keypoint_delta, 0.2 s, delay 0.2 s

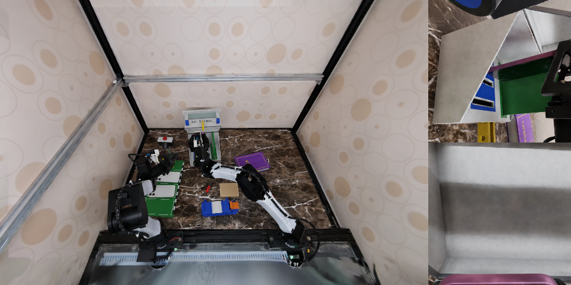R -90 689 630, -9 -9 99, 100 -3 9, 71. L -223 743 501, 59 25 77, 40 -92 -1, 94. Camera 887, 0 76 64, 100 0 0

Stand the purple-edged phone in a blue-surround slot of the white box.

R496504525506496499484500500 L500500500500500500500500500
